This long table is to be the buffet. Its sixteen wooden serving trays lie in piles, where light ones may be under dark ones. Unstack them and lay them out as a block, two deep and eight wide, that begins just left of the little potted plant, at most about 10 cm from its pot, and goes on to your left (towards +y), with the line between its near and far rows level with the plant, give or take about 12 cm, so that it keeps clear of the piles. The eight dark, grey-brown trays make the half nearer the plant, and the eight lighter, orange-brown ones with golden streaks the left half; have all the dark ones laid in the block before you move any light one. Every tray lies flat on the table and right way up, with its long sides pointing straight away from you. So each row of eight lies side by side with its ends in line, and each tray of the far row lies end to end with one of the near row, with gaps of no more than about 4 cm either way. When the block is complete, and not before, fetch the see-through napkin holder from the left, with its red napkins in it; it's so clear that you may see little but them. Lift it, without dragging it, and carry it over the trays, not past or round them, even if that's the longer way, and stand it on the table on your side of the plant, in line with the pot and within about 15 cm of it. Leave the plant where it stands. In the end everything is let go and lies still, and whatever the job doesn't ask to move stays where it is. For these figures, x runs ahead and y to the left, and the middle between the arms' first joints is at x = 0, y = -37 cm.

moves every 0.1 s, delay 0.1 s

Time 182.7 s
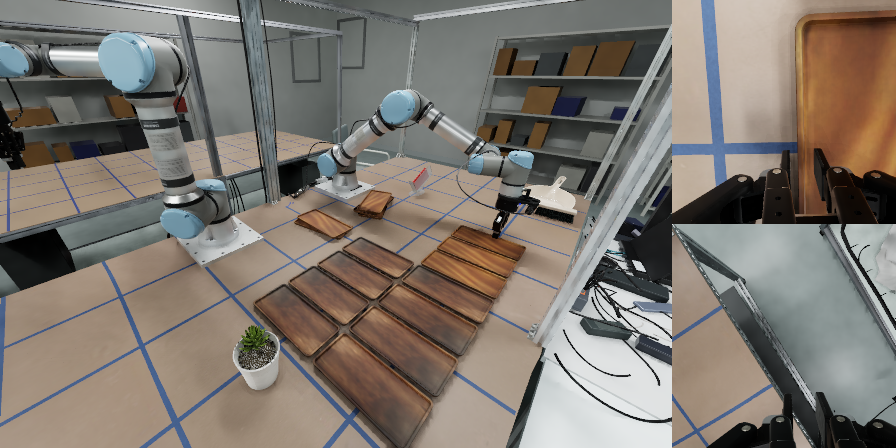C529 R258562446499600499473501596022 L660643478500600501431500427022

L501480500
L501484500
L501489500
L501493500
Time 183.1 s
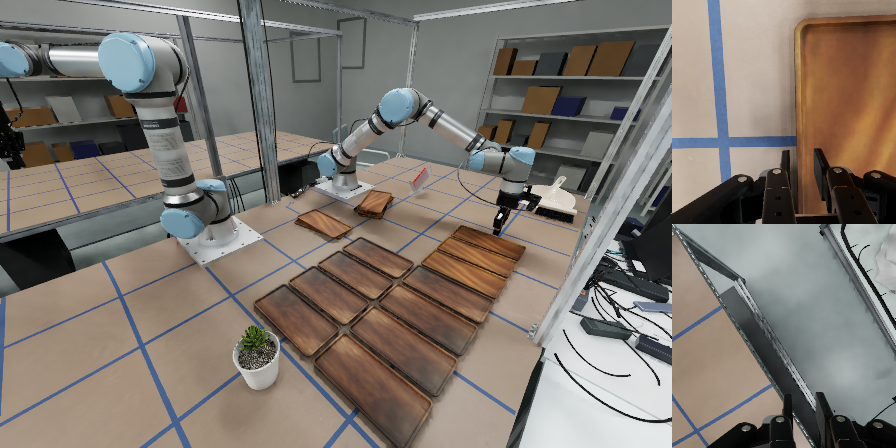C529 R258562446499600499473501596022 L660640478500600501431500427022

L501495500
L501498500
hold
hold
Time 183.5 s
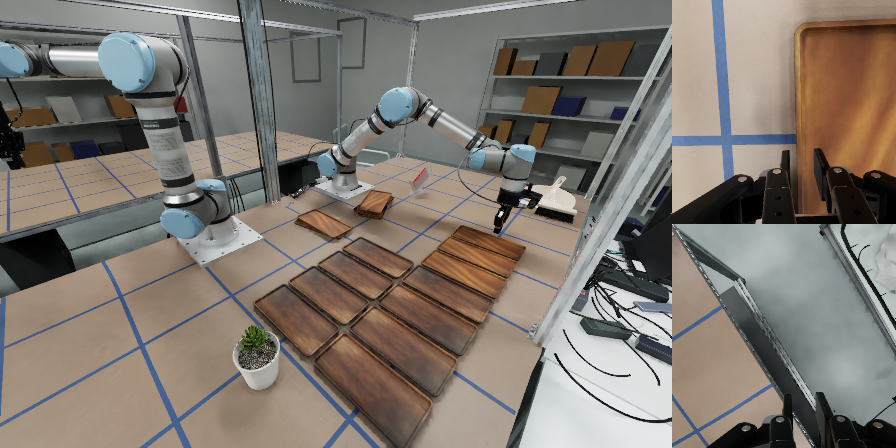C529 R258562446499600499473501596022 L660638478500600500431500427022

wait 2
L493500497
L475497488
L445492475
L408485462
L370479453500498501500
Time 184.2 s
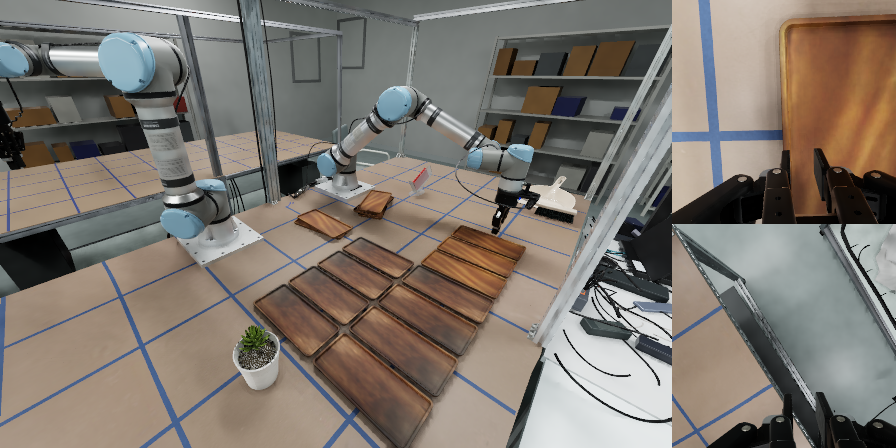C529 R258562446499600499473501596022 L655637475500600500431500427022

L388483462
L362480464
L395486476
L364484480500498500500
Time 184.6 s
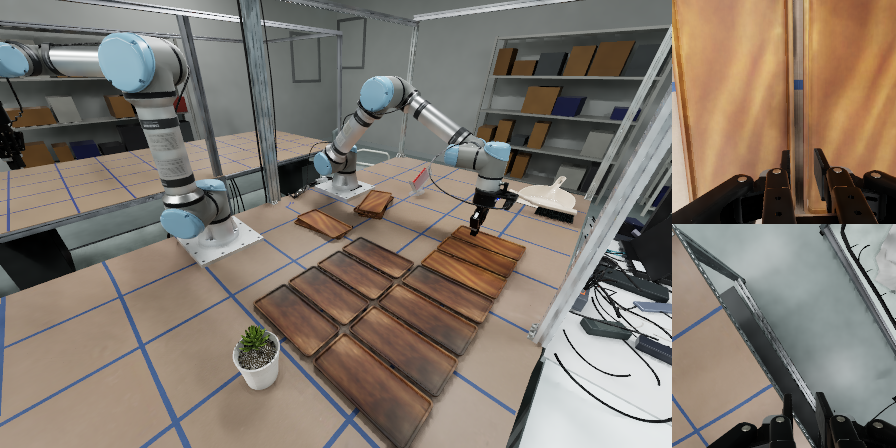C529 R258562446499600499473501596022 L627632465499600500432500427022

L394488488
L359486494
L390489499
L355488510501498500500
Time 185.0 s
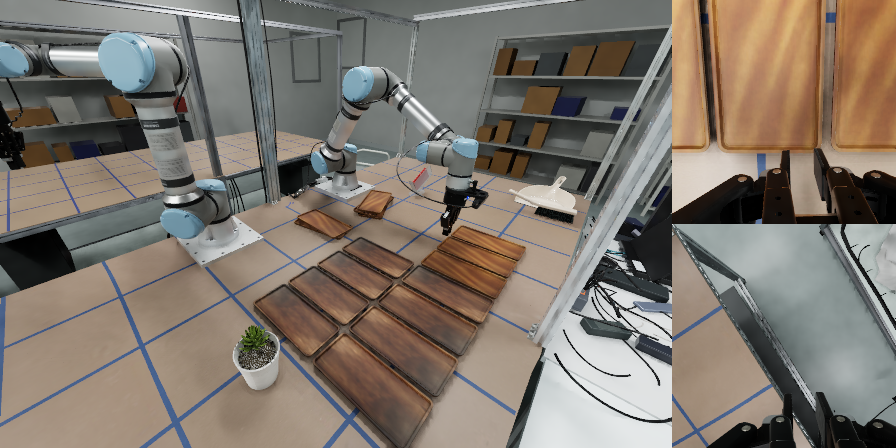C529 R258562446499600499473501596022 L598629460499600500433500426022

L388492511
L357492526
L391495523
L365496541500498500500
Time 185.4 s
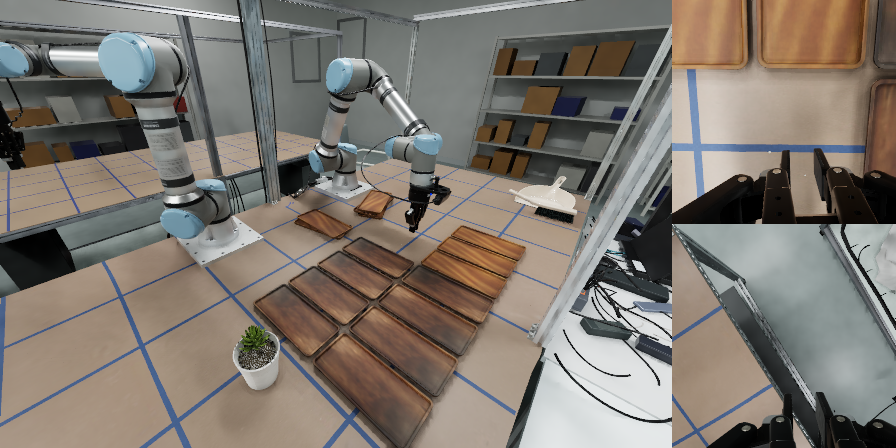C529 R258562446499600499473501596022 L567626462499600501434500425022

L397497534
L376499553
L407500543
L391503561500498500500
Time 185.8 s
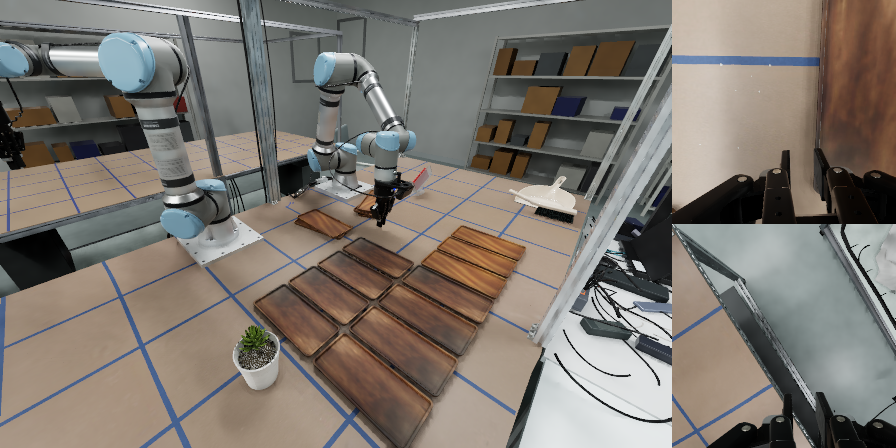C529 R258562446499600499473501596022 L539625471499600500435500424022

L386505575
L408505564
L409507573500498500500
L420509573
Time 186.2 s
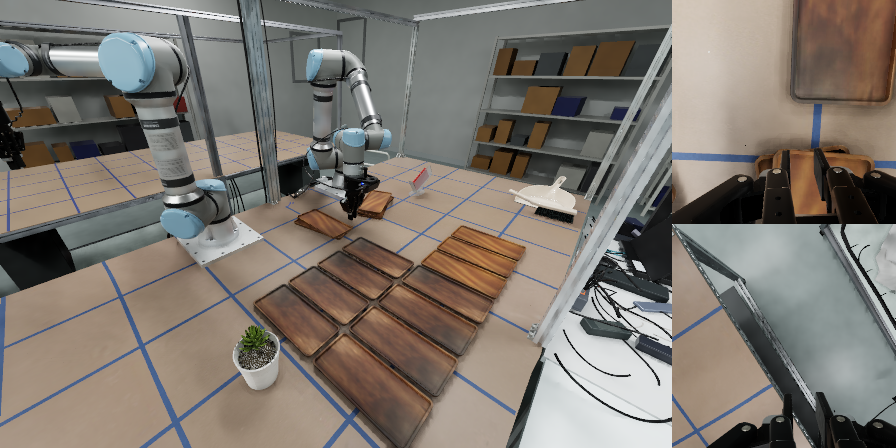C529 R258562446499600499473501596022 L513626485499600500436500423022

L429510571500498499500
L445509559
L464507541
L479505525
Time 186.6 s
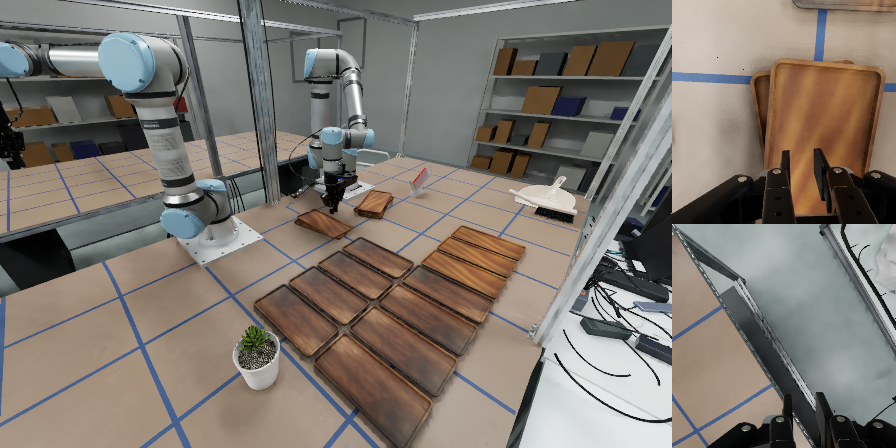C529 R258562446499600499473501596022 L496628501500600500437500422022

L489503514
L495502507
L498501504
L499501502
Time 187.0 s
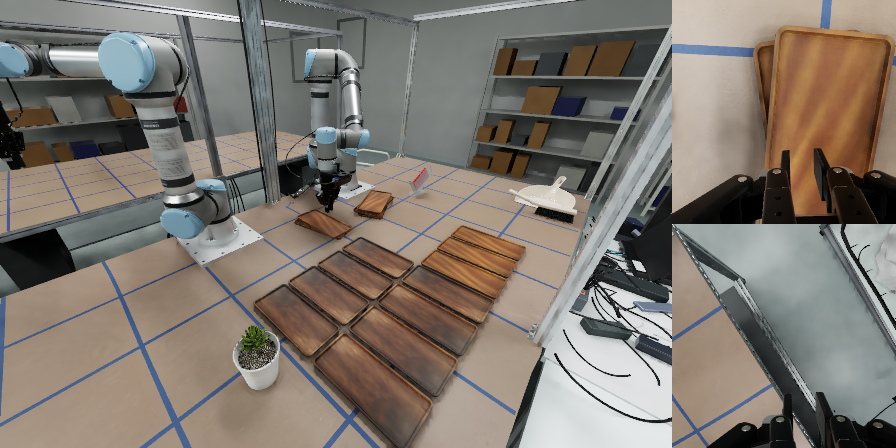C529 R258562446499600499473501596022 L492628505500600500437500422022

hold
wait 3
L504502501500502500500
L508505504500504500500
L511508506500506500500
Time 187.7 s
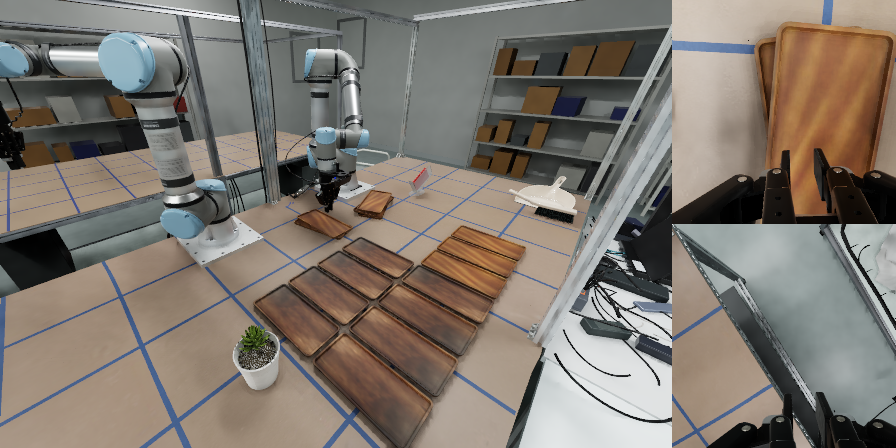C529 R258562446499600499473501596022 L492629506500600500437500422022

L513510508500507500500
L513512508500508501500
L513513508500508501500
L512514507500507500500
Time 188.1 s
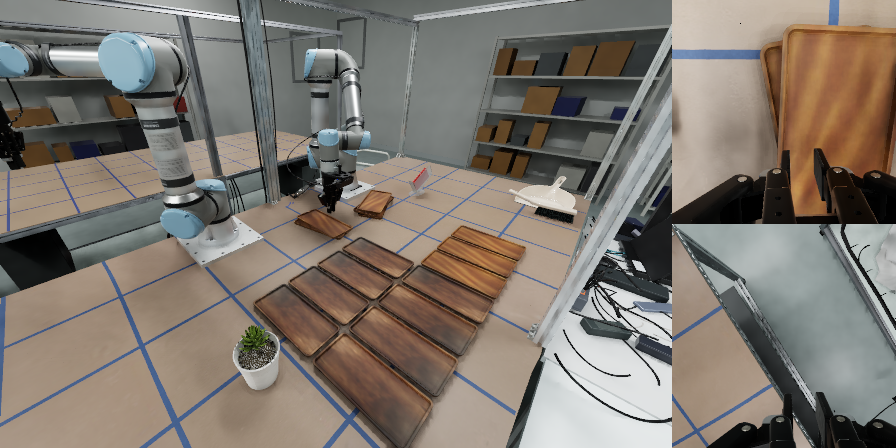C529 R258562446499600499473501596022 L495631507500600500433500426022

L511515507500507500500
L509517506500505500500
L507518505500504500500
L505515503
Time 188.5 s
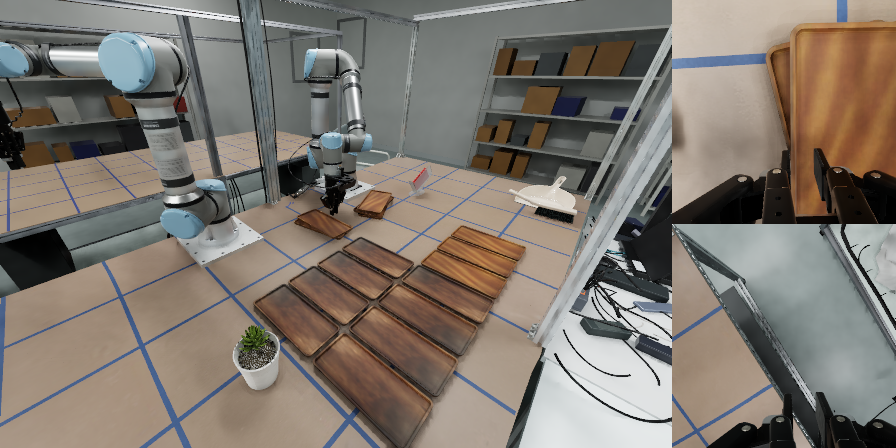C529 R258562446499600499473501596022 L497635509500600500429500430022

L503514502
L501513501
L501511501
L500510501
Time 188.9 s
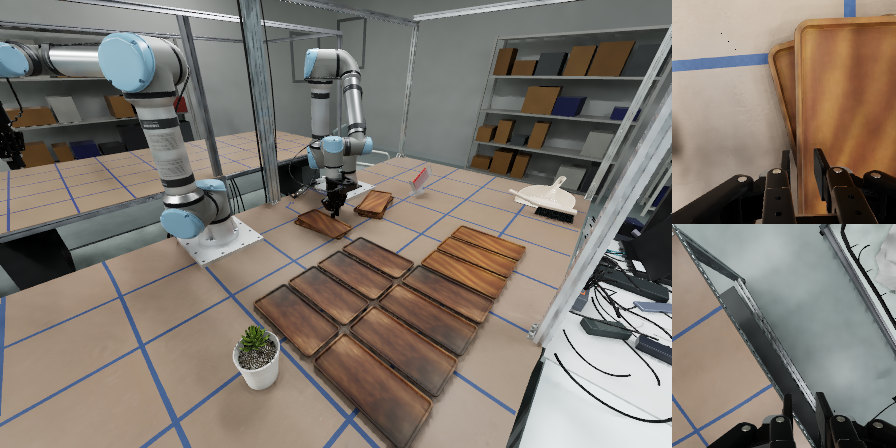C529 R258562446499600499473501596022 L498638510500600500428500431022

L500510501
L500508501
L500506500
L500504500500500500478
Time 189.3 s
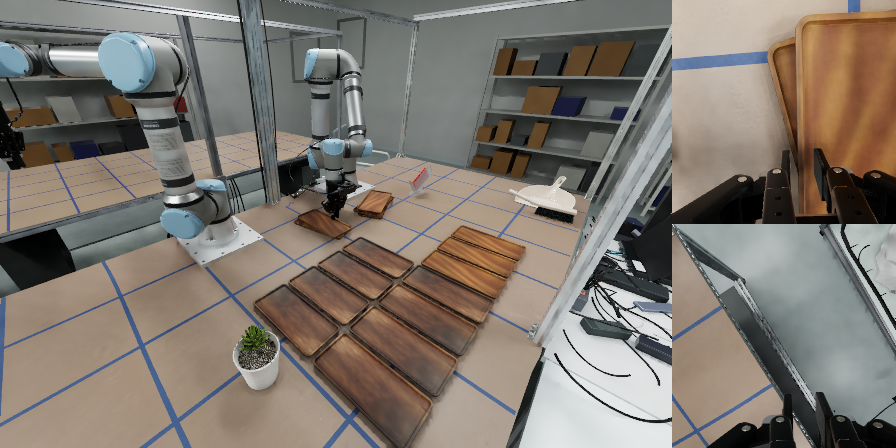C529 R258562446499600499473501596022 L498640510500600500428500431022

L500503500500500500478
L500502500500500500478
hold
L500499501500500500488
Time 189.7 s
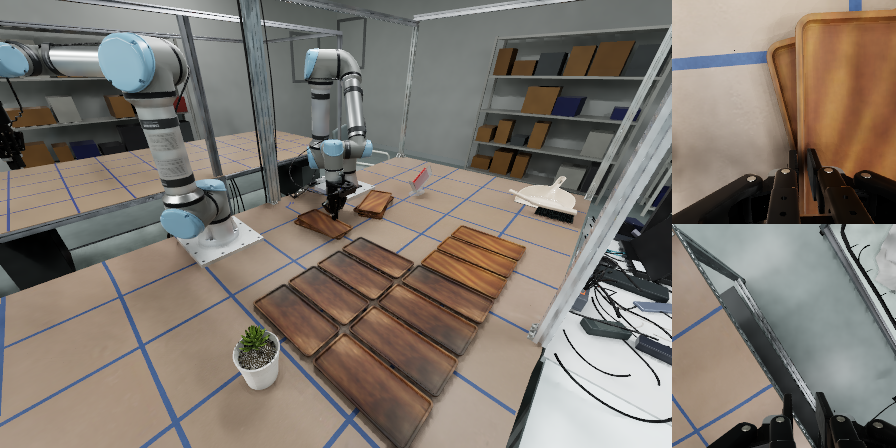C529 R258562446499600499473501596022 L498641510500600500428500431009

L500497501500500500494
L500491501501500500494
L500485501501500500494
L500480500
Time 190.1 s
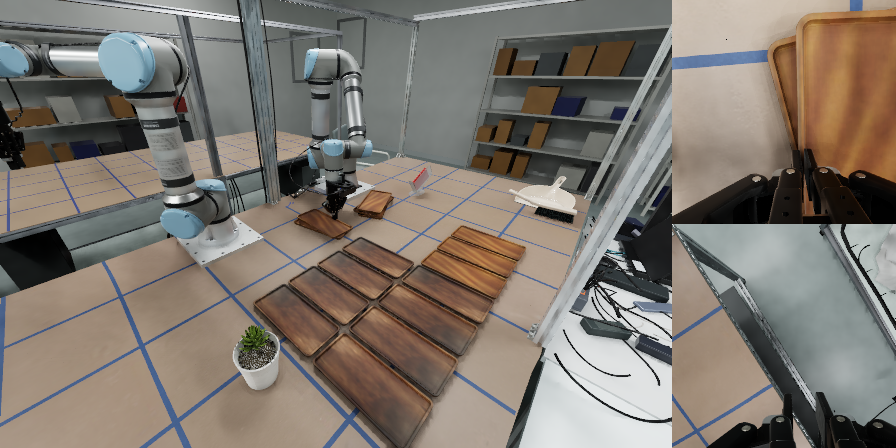C529 R258562446499600499473501596022 L498640510500600500428500431006

L500482499
L500487499
L500492499
L500495499
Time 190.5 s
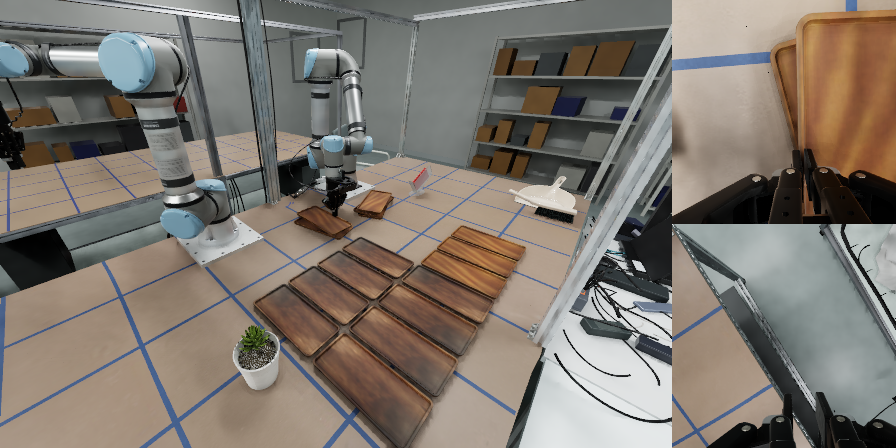C529 R258562446499600499473501596022 L498637510500600501428501431006

L500497499
L500498499
L500498499
hold
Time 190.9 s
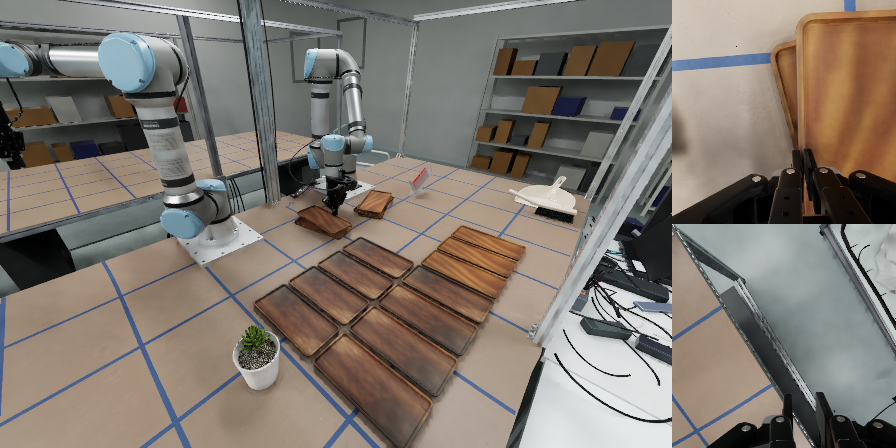C529 R258562446499600499473501596022 L498636510500600501428501431006

hold
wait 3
L503500497
L512498486
L527495471
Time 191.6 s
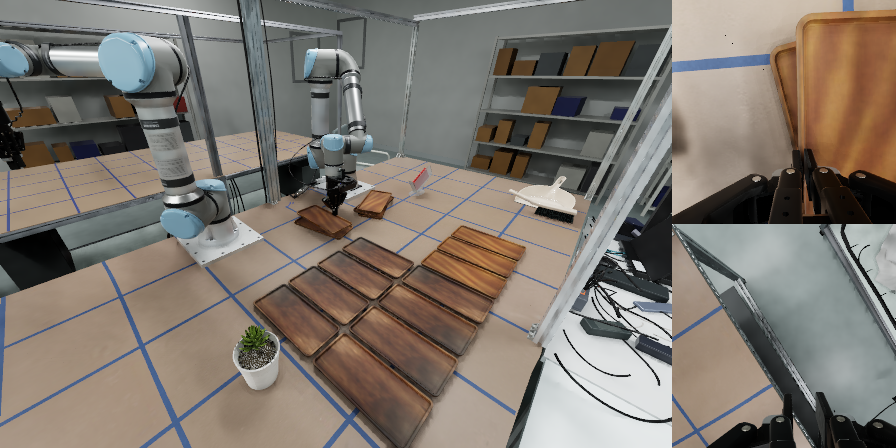C529 R258562446499600499473501596022 L498635509500600500428501431006

L547493453
L570490437
L595488423500499501494
L581491438
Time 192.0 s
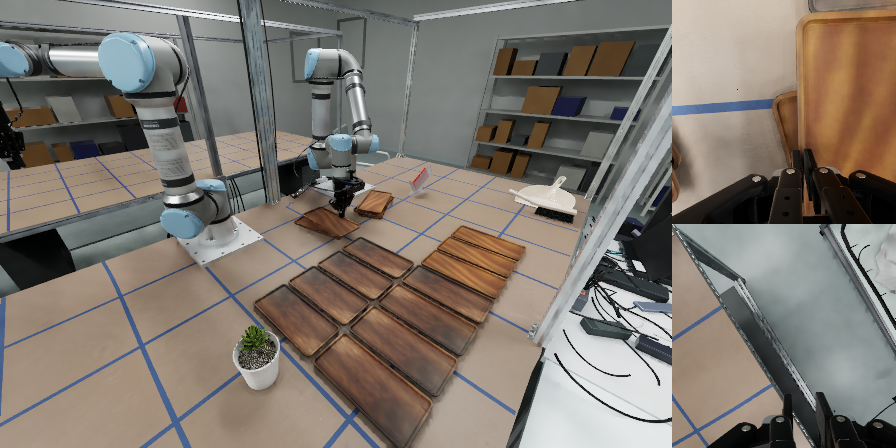C529 R258562446499600499473501596022 L508634499500600500428501431006

L601491434
L624492434
L604495448
L630495448
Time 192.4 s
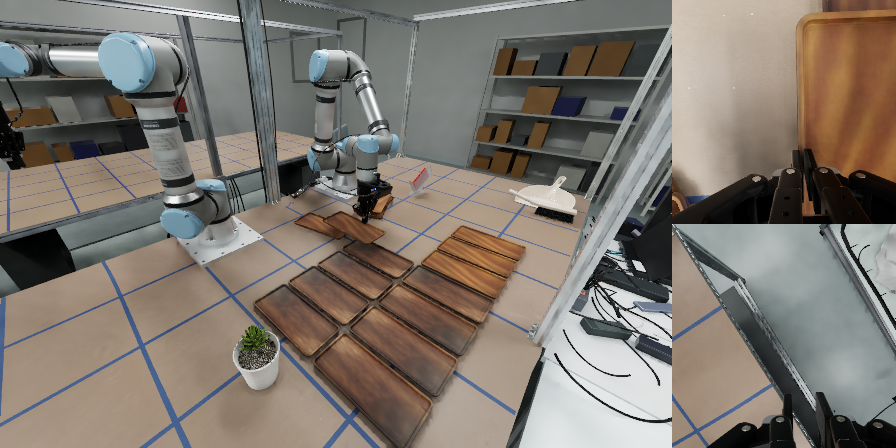C529 R258562446499600499473501596022 L532631483500600500428500430006

L599498464
L628499465500499500494
L599500477
L632502480
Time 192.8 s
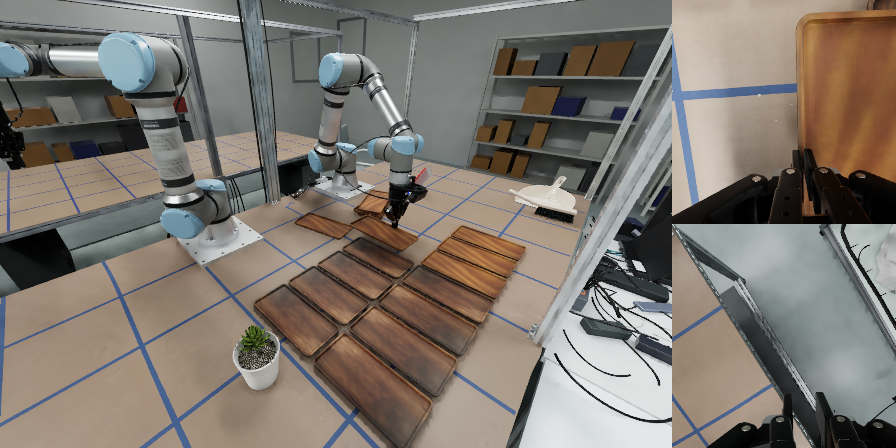C529 R258562446499600499473501596022 L560630472500600500429500430006

L603502488
L636504494500499501494
L606504498
L636506508
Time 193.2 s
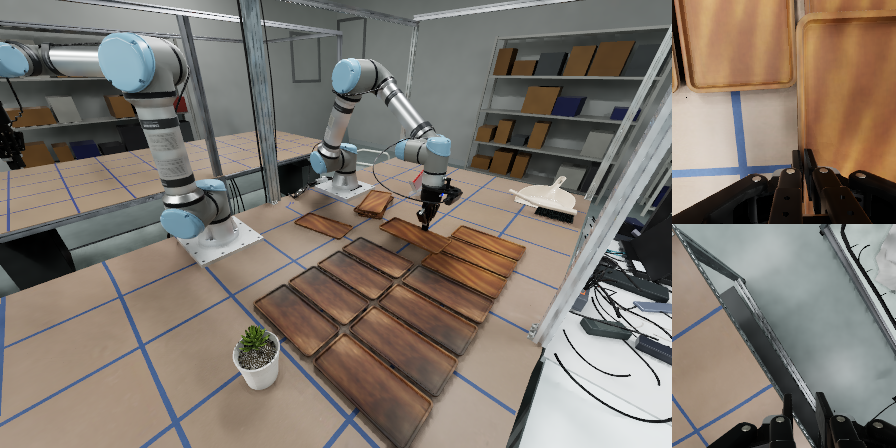C529 R258562446499600499473501596022 L588630469500600500429500429006

L605506509
L632508522500499500494
L601507520
L624510533
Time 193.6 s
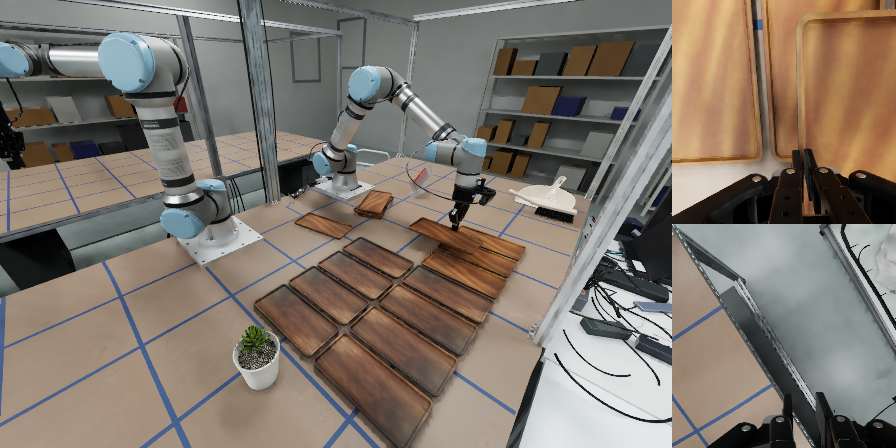C529 R258562446499600499473501596022 L617631471499600500430500429006

L638513547
L613511541
L620513552500499500494
L615514559
